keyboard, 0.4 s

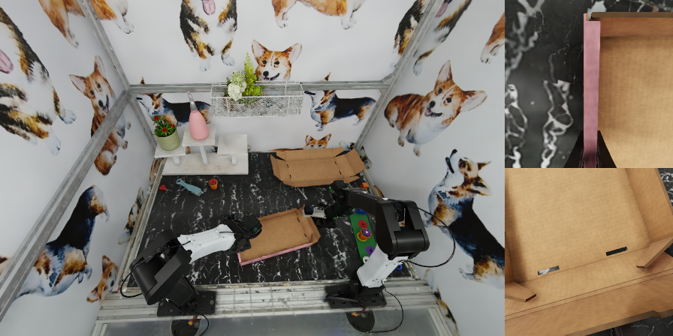R 272 863 412, -52 86 -3, -1 2 100, 33. L -66 868 315, -6 97 24, 96 -1 27, 8. Camera 895, 0 76 65, 100 0 0

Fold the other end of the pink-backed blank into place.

R> a11 r13 w2 k9 e15 l7 L> x8
